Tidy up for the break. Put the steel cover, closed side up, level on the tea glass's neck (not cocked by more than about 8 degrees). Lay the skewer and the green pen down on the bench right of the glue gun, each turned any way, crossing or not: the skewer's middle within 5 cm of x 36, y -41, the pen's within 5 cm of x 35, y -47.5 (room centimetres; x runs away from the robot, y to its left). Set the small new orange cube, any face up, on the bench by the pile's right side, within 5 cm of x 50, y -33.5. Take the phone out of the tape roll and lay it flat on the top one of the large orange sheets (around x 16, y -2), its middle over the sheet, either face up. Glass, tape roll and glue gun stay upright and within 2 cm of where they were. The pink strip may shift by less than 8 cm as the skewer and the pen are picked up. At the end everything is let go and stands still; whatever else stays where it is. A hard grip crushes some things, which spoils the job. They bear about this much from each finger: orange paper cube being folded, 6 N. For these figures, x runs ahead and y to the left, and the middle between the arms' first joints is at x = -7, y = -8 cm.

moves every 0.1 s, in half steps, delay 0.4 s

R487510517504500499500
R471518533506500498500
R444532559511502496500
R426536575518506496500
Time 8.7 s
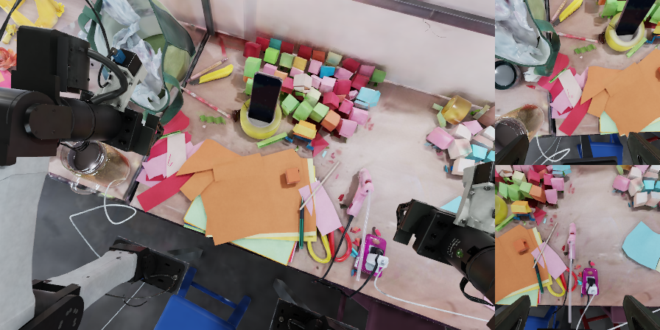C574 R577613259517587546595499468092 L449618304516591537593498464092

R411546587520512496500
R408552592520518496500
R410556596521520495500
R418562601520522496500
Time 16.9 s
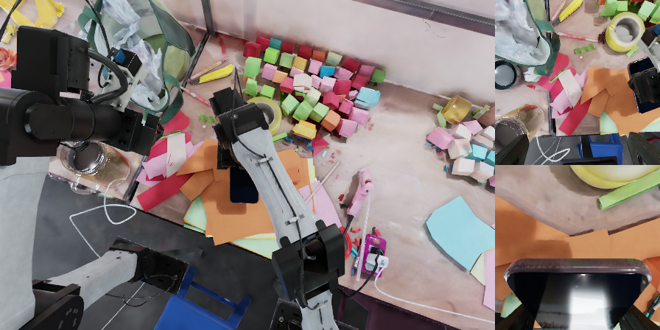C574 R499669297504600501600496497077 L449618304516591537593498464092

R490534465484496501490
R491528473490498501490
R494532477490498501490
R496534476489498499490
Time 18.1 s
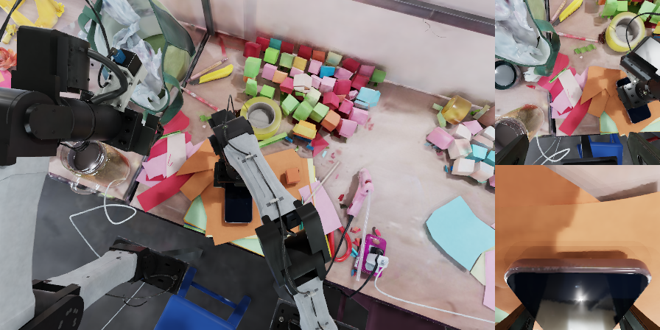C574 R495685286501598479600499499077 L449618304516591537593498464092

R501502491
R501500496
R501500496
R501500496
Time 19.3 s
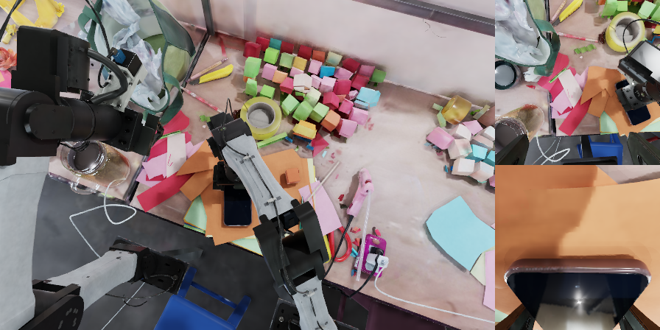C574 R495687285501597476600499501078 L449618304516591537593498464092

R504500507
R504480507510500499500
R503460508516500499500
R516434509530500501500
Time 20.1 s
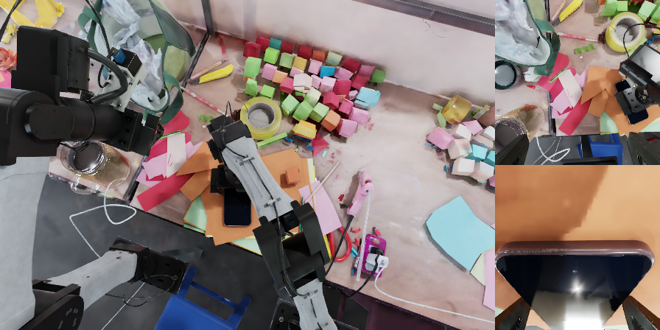C574 R495686282502597475600499501091 L449618304516591537593498464092

R654452524562488496500
R647456522559484495500
R633454519557482494500
R602460516546482493500
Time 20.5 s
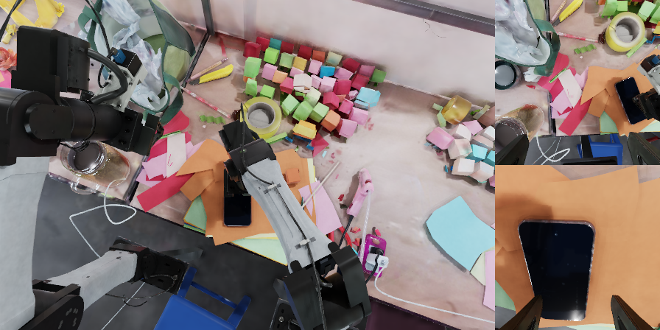C574 R504676284496600503600504503068 L449618304516591537593498464092

R577466510536484494500
R541474509521486495500
R516476509514490497500
R502476512511492501500
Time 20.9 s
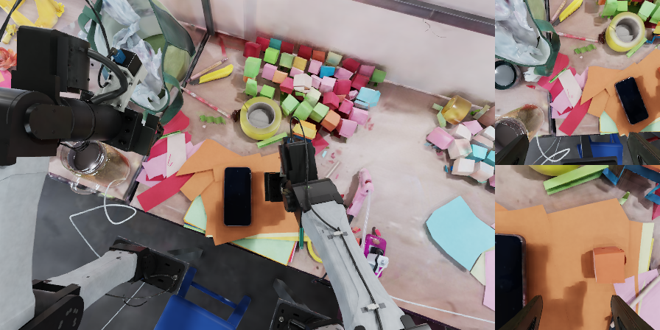C574 R527672287495594534600503507068 L449618304516591537593498464092

R500476513511496501500
R502474512511498501500
R502474512511500501500
R501478510509500501500
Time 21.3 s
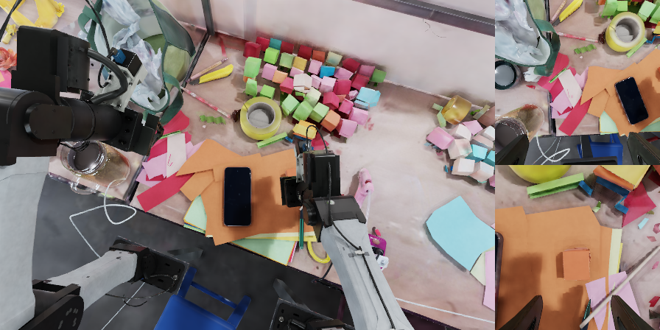C574 R534672287495591541599499513068 L449618304516591537593498464092

R503486508505500503500
R502494506
R499496504
R497496505
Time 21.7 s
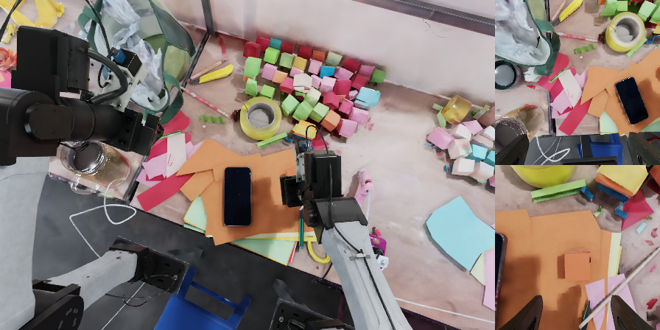C574 R534670287495590544599499514068 L449618304516591537593498464092

R499496504
R499496504
R499496504
R499496504
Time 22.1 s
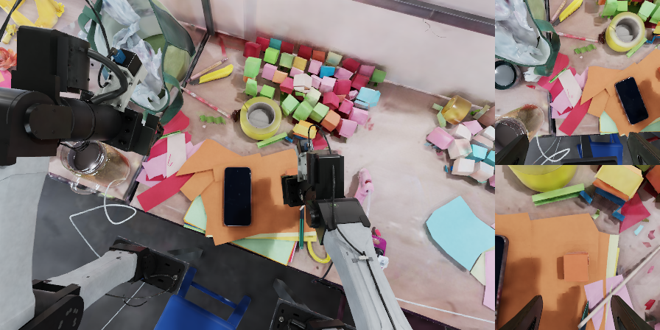C574 R534669288494589545599500514068 L449618304516591537593498464092

R499496504
R499496504
R499496504
R499496504
R499510509502496499500
R497526511502490499500
R496546512497490499500
R497568505491492499500
R498568494487496498500
R500568487485498499500
R500566487487498498500
R500568487485498499500
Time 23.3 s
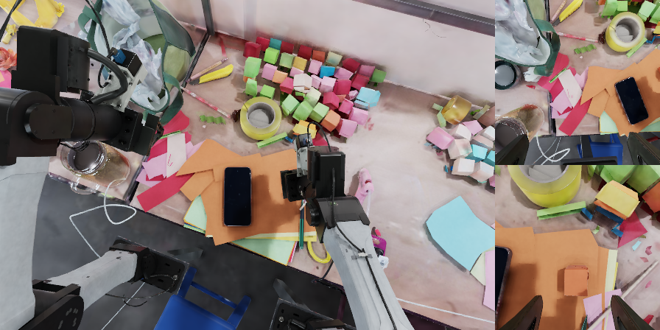C574 R534669293492586551598499517068 L449618304516591537593498464092

R500564481485500499500
R499560479485500499500
R500556481487500500500
R499560479485500499500
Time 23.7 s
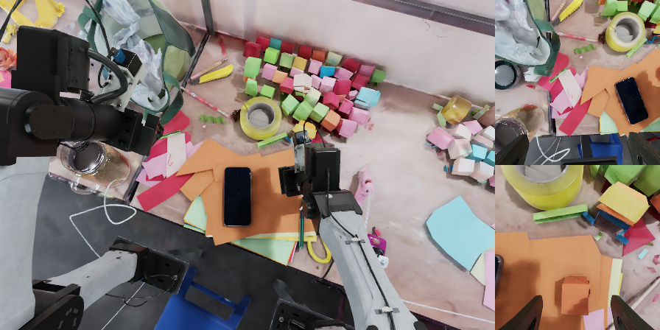C574 R533673296492586551598499519068 L449618304516591537593498464092

R499560477485500499500
R499560477485500499500
R499554477487500498500
R500550475487500498500
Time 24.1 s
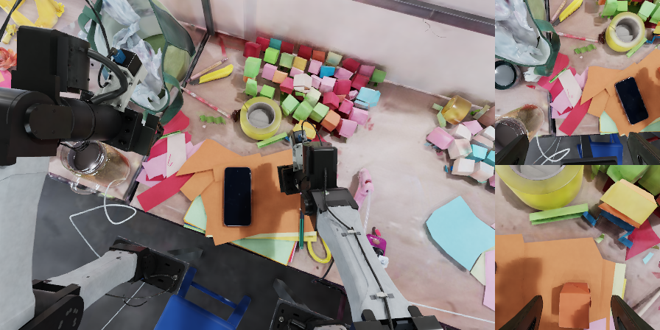C574 R533676298491586551598499519068 L449618304516591537593498464092

R501546472487500498500
R501544470485500499500
R501546470485500499500
R501546470485500499500
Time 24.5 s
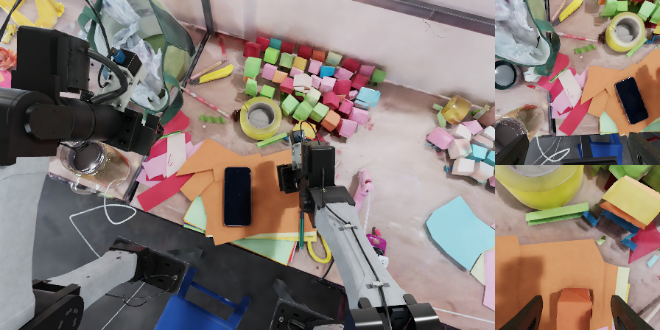C574 R533678299491586551598499519068 L449618304516591537593498464092

R502538474487500498500
R501520485494500500500
R500506494
R501502496
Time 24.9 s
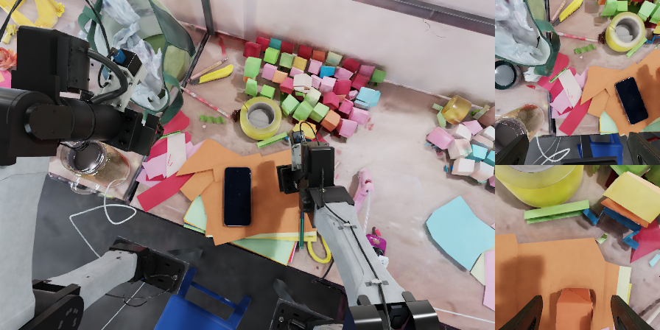C574 R533680298492587549598499519068 L449618304516591537593498464092

hold
hold
R500500500500500500462
R500498500500500500462
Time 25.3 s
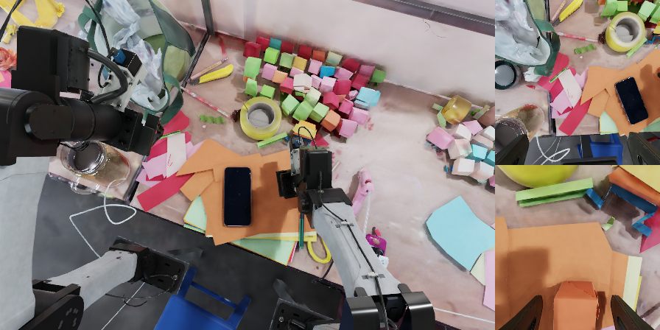C574 R533684295492589546598499519068 L449618304516591537593498464092

R498498501500500500482
hold
hold
hold
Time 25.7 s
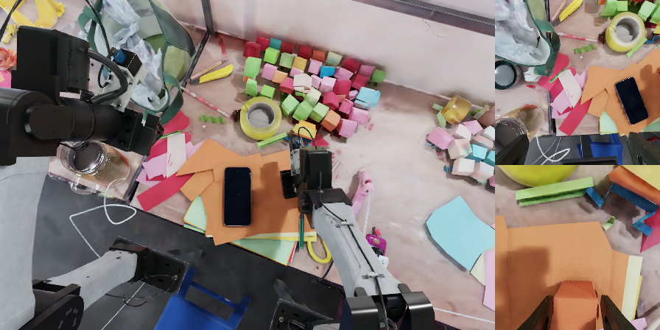C574 R533684295492589545598499519040 L449618304516591537593498464092

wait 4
R501480504
R502462506
R503428516
R503394528509500501500
R501380542517500501500
R501384546522500501500
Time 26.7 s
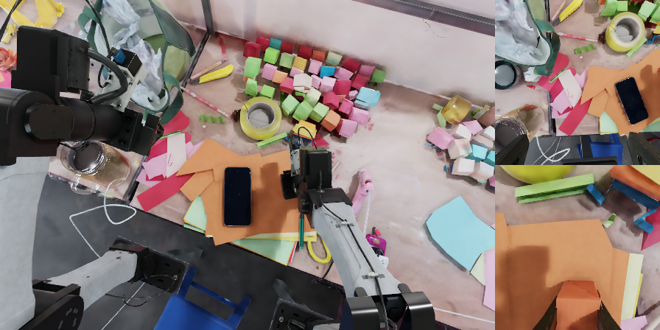C574 R533684294492590543598500519031 L449618304516591537593498464092

R503420533517500501500
R504448524513500502500
R504462518513500500500
R504462518513500500500
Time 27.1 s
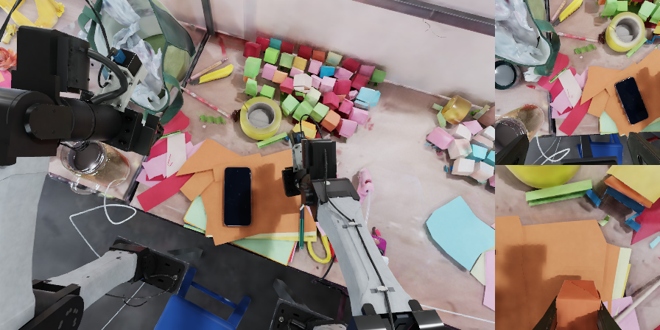C574 R533675294492592539598500519031 L449618304516591537593498464092

R502462518513500500500
R502462518513500500500
R501466516511500501500
R502476512509500501500
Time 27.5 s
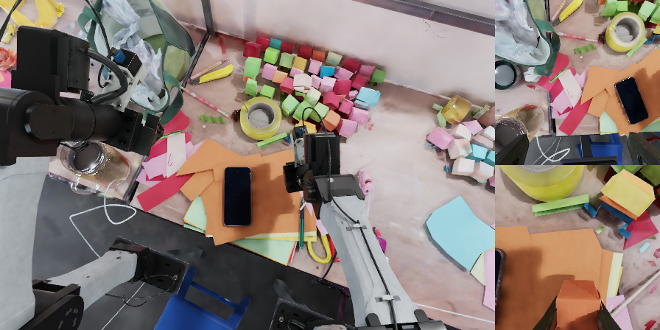C574 R533671295492591541598500519031 L449618304516591537593498464092

R502490506
hold
hold
hold
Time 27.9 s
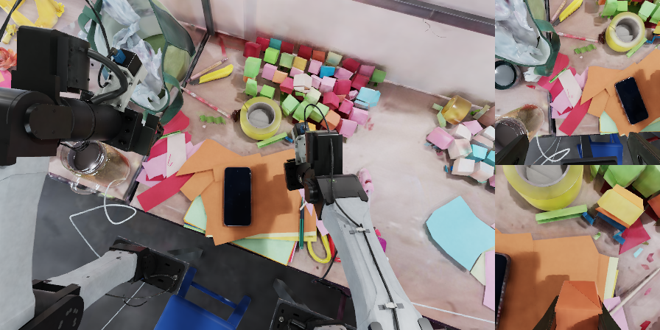C574 R533667297492589544598499519031 L449618304516591537593498464092

hold
hold
hold
R523502507498506501500
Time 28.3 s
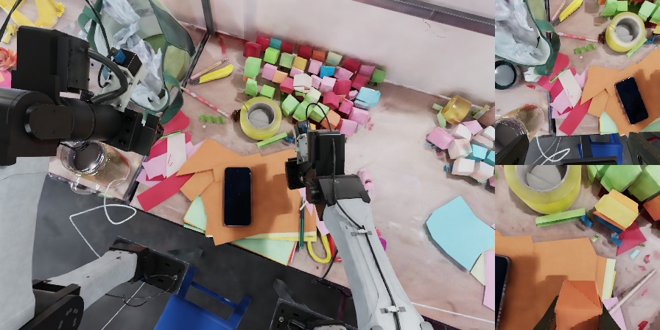C574 R534666297492589546598499518031 L449618304516591537593498464092

R546500516497512499500
R587498534499526498500
R614504544496534499500
R641518550491542499500
R653524552489546499500
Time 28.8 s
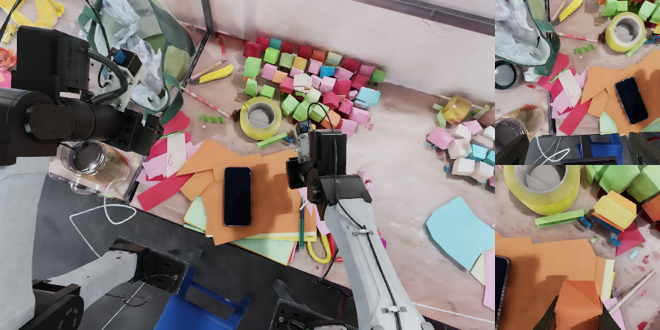C574 R535665298492588546599500517031 L449618304516591537593498464092

R657522553490550501500
R658520555492552501500
R652528557492552501500
R645538555490548501500
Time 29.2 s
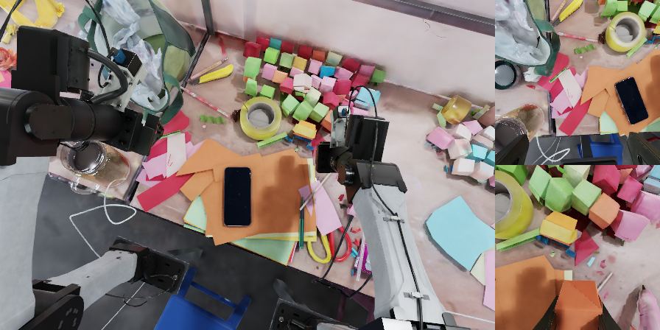C574 R555662307501587550600499499031 L449618304516591537593498464092

R617564554490536501500
R594582553490526501500
R564600546490516501500
R548606541490510501500
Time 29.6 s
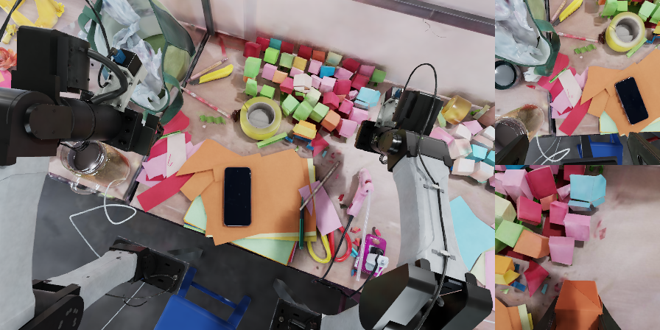C574 R581660317513587548597500474031 L449618304516591537593498464092

R532602525490508501500
R521594512492506501500
R511582501492506501500
R504576494490506501500
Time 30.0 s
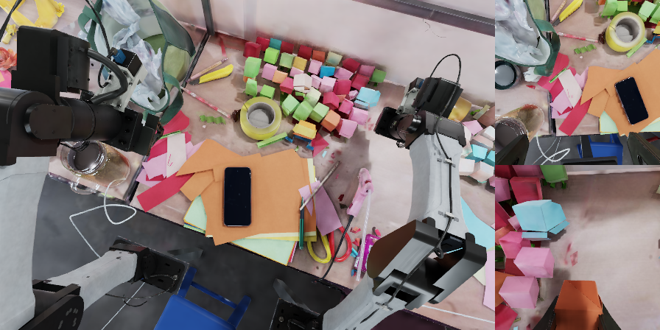C574 R596668327518587546593501463031 L449618304516591537593498464092

R501584485486506503500
R499594479485506505500
R496590476483506506500
R496580474483506506500
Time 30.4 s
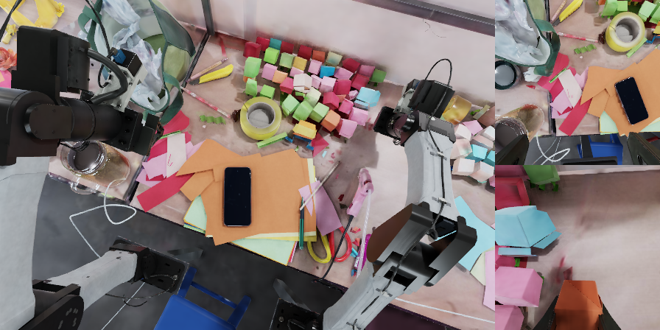C574 R600675332519586548593501462031 L449618304516591537593498464092

R496572476485506505500
R496568476485506505500
R496566476485506505500
R496566476485506505500
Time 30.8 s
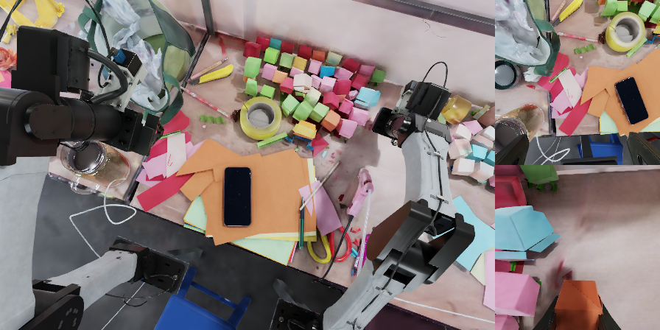C574 R600678333519585548593501462031 L449618304516591537593498464092

R497558480486504503500
R499540485490504501500
R502514493
hold
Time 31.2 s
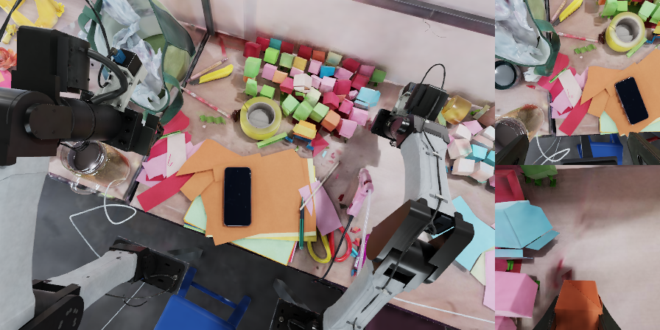C574 R600680332519586547592501462031 L449618304516591537593498464092

R500494500
R500494500
R498494501
R498496501
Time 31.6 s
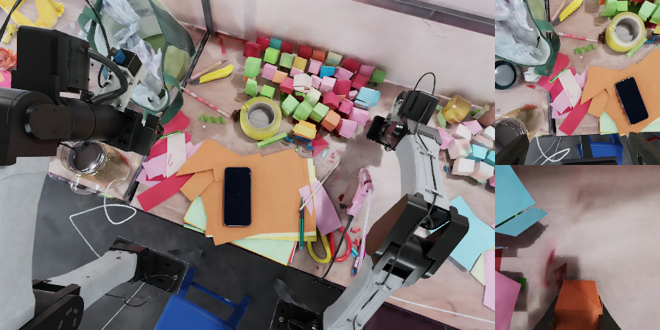C574 R600687330518589542592500460031 L449618304516591537593498464092

R498494501
R498496501
R498494501
R498496501
R499496503
R499494503500498500514
R501494502502498499514
R501494504502500499507
R502494506
R502494506
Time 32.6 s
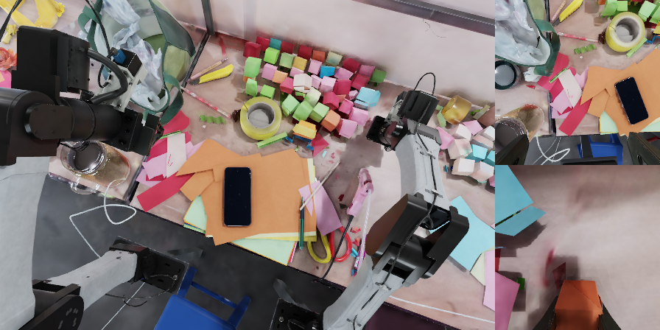C574 R600687329519589541592499460034 L449618304516591537593498464092

R502492506
R502472506
R502452506
R503426508
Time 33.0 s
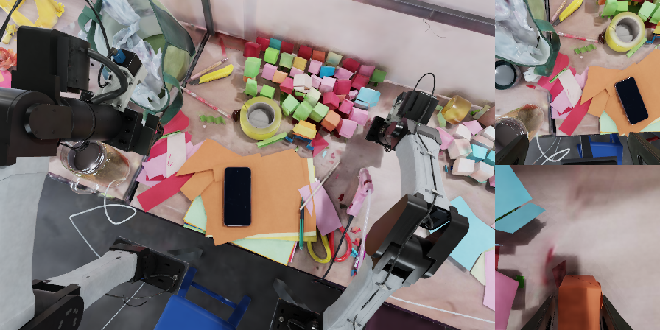C574 R600688329518589541592499460044 L449618304516591537593498464092

R504404511508500497500
R498392507509502497500
R491382503509502497500
R464384480509512497500
R437390462511520496500
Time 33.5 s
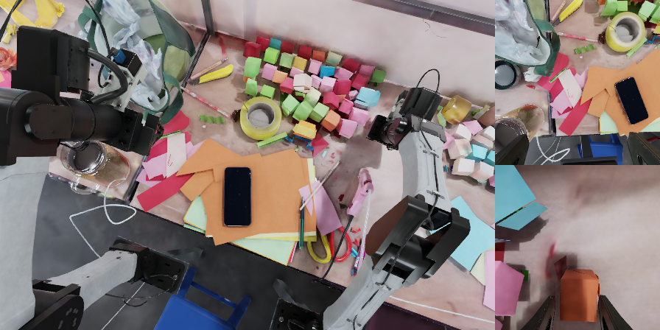C574 R599684328517591538592499460044 L449618304516591537593498464092

R399406433506528498500
R382426417502534499500
R378442408500538500500
R384448400498544501500
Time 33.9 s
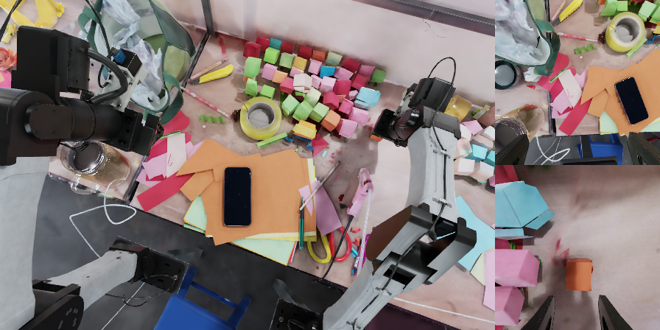C574 R597673325518591537590499457044 L449618304516591537593498464092

R389460396497542503500
R391470395499542503500
R395504396495532504484
R399536395492522507484
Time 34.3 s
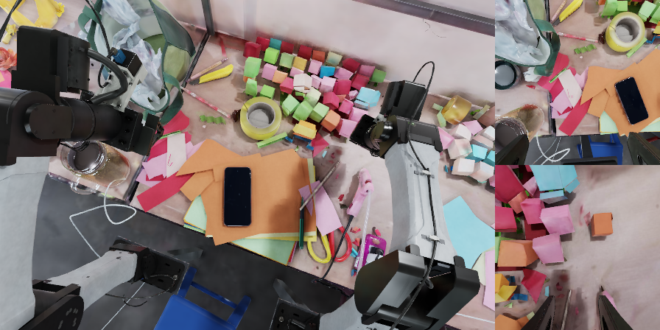C574 R576661312522591534585499447044 L449618304516591537593498464092

R420564400490514508492
R438578409492510507500
R468570435497508505500
R488558451499506503500
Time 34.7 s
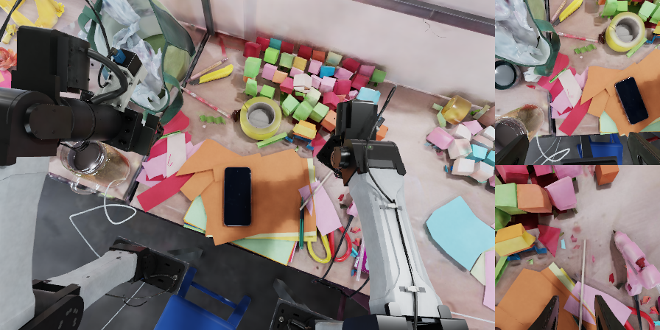C574 R555658296524593527577499437033 L449618304516591537593498464092

R499532473
R501512483
R499498492
R497496492
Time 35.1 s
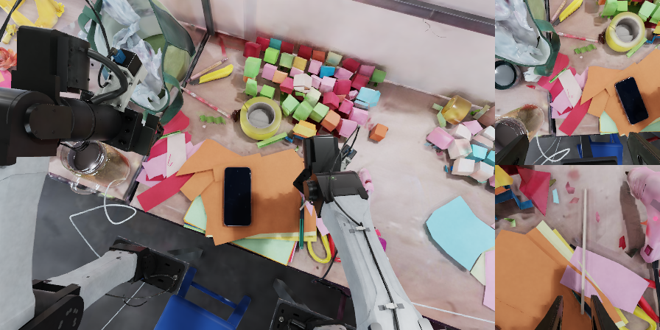C574 R546671283522595522576498435029 L449618304516591537593498464092

R497498492
R497498492
R498498494
hold
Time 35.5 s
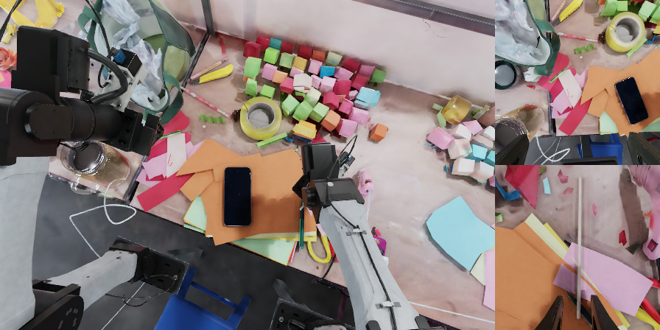C574 R546674281522595521575497434029 L449618304516591537593498464092

hold
hold
hold
hold
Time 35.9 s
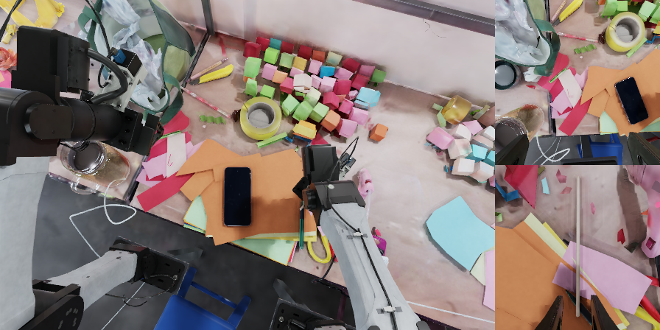C574 R546674280522595521574498433029 L449618304516591537593498464092

hold
R503518503
R508536506
R512550504
R513556502492502501500
R515558499489500499500
R513550496489500499500
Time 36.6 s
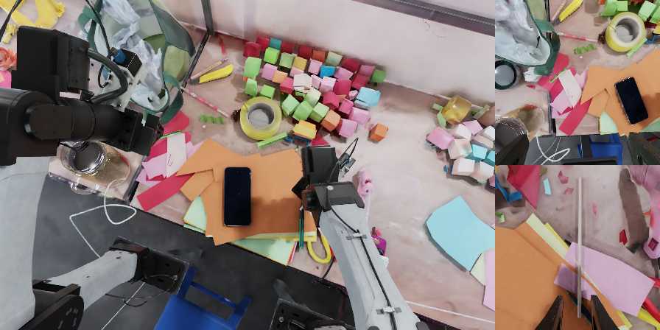C574 R546674281521595524574500433029 L449618304516591537593498464092

R513542494489500499500
R511538496490498501500
R512540498490498501500
R513542496489498499500
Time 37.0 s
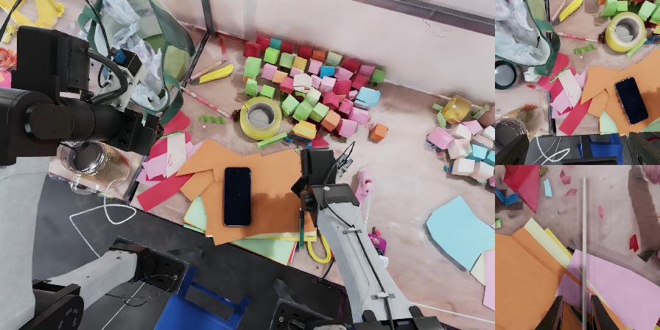C574 R546680283521594525574501433029 L449618304516591537593498464092

R511542494489498499500
R511542494489498499500
R511534494491498499500
R510530492491498499500
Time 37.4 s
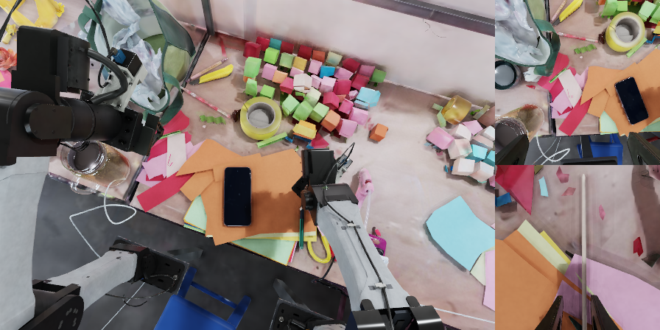C574 R547682284521594525573502432029 L449618304516591537593498464092

R509524490491498499500
R510524492491498499500
R510522492491498499500
R510522492491498499500
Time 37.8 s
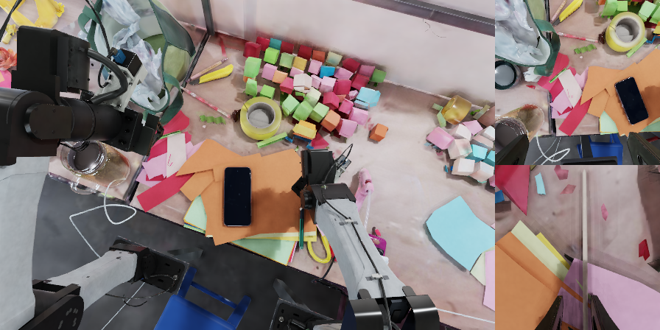C574 R547685284521594525573502432029 L449618304516591537593498464092

R508518493492498501500
R503512495
R501506497
R501506497
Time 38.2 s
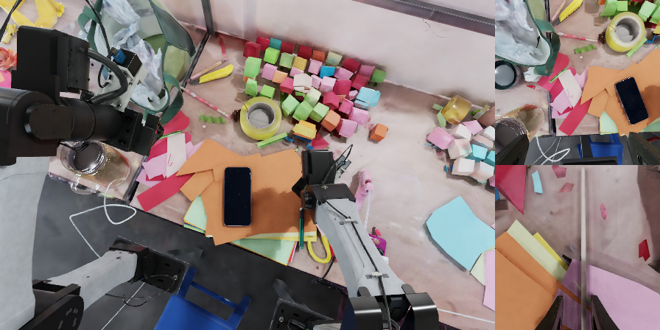C574 R548686284521595524574501432029 L449618304516591537593498464092

R499506498
R499504498
R499504498
R499504498
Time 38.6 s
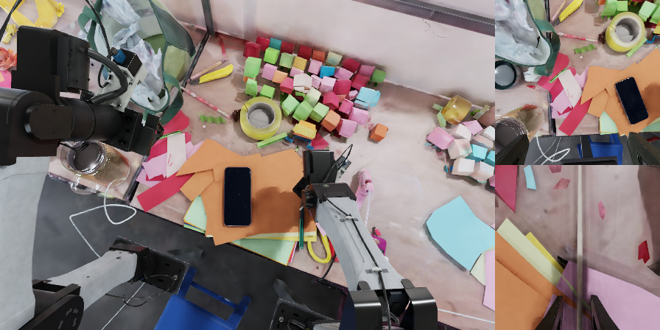C574 R548687283521595523574499433029 L449618304516591537593498464092

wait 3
R499502498498500501471
R499502498498500501471
R499504496498500501492
hold
hold
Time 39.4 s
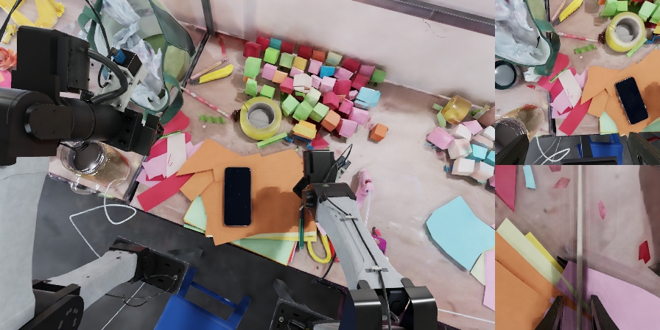C574 R548687283521595522574499433019 L449618304516591537593498464092

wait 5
R499480498
R500458500
R501420510505500496497
R504386530515500493497
R512340555528500490497
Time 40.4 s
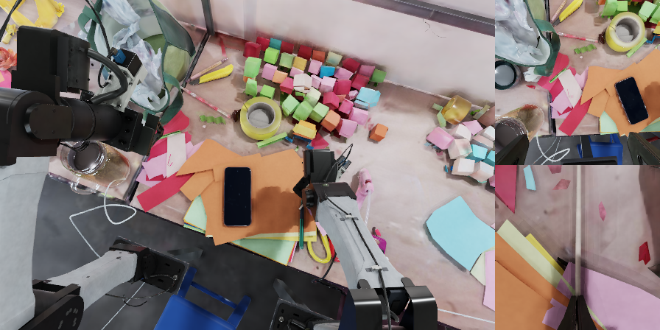C574 R549687283521595522574499433004 L449618304516591537593498464092

R519298576542498486497
R563298568546494485497
R604318552542490486497
R646372521530484490497
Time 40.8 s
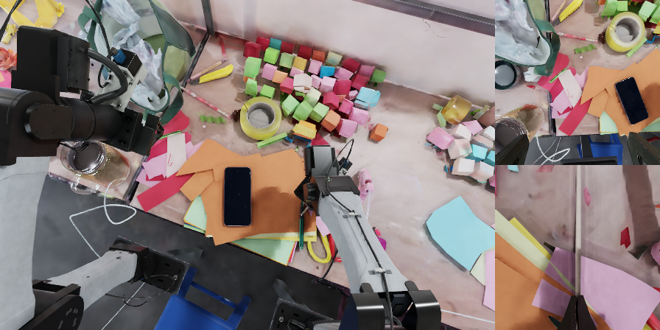C574 R549682279522597512574491434004 L449618304516591537593498464092

R657412502523474494497
R655434497522466497497
R651438498522460497497
R642452503522456497497
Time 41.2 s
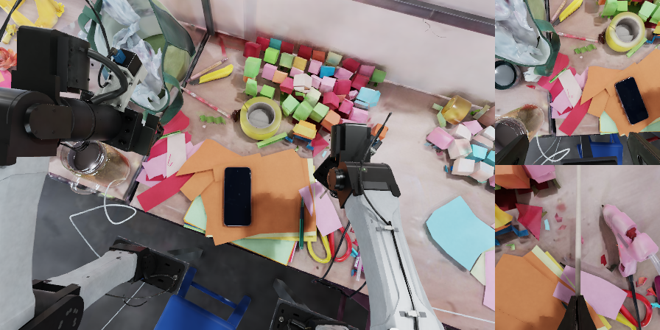C574 R560661287524594524574498433004 L449618304516591537593498464092

R640472510522456497497
R597524514516460497497
R559558520515466495497
R516578522513474494497
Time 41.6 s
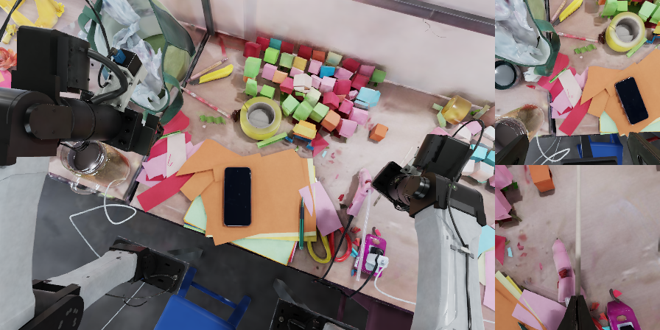C574 R589657282521594529578502437004 L449618304516591537593498464092

R487600511508482497497
R483584506504490499497
R485558505504494499497
R493528511507496496497
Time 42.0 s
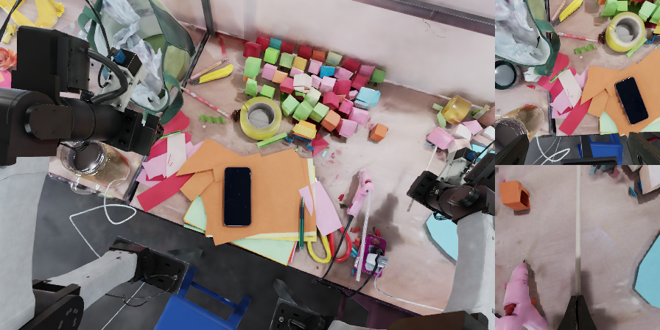C574 R607666283516592537585506448004 L449618304516591537593498464092

R496512514509496495497
R496510514507496496497
R496510514507496496497
R494512513507496496497
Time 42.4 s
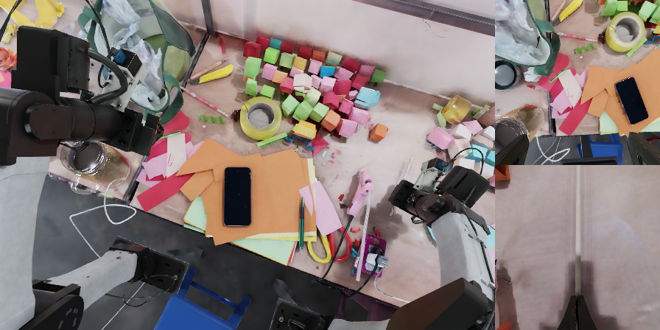C574 R606684282513592537587507452004 L449618304516591537593498464092

R494512513507496496497
R494500515505498496497
R494494513503498497497
R492494509
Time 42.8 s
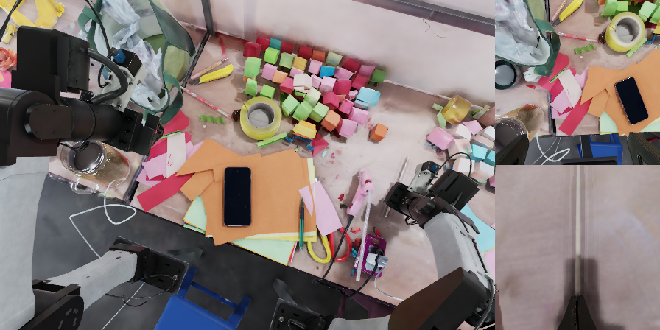C574 R605689282513592537587507452004 L449618304516591537593498464092

R492494509
R492494509
R492494509
R492494509
